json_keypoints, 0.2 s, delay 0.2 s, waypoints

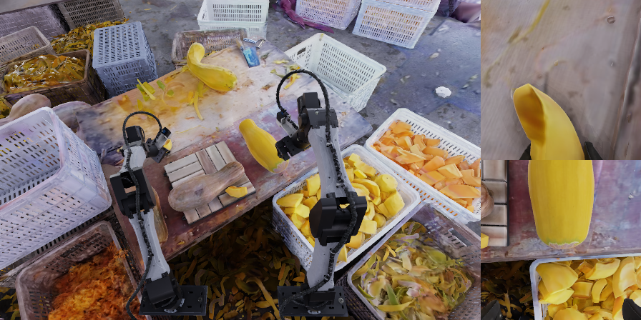R 438 -171 231, 31 17 -93, 52 -85 2, 91. L 607 357 7, 60 -29 -74, -61 -77 -19, 36. Camera -80 -22 927, 56 3 -83, 1 -100 -3
{"right": {"points": [400.0, -191.0, 343.1, 408.7, -123.3, 229.8, 466.9, -217.9, 232.3]}, "left": {"points": [534.8, 391.7, 96.2, 590.2, 335.6, 1.5, 624.3, 378.8, 12.5]}}

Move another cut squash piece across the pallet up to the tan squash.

{"right": {"points": [399.6, -191.2, 343.4, 408.8, -123.8, 230.2, 466.8, -217.7, 232.8]}, "left": {"points": [532.7, 388.7, 105.9, 588.1, 334.7, 11.4, 616.2, 370.3, 18.6]}}
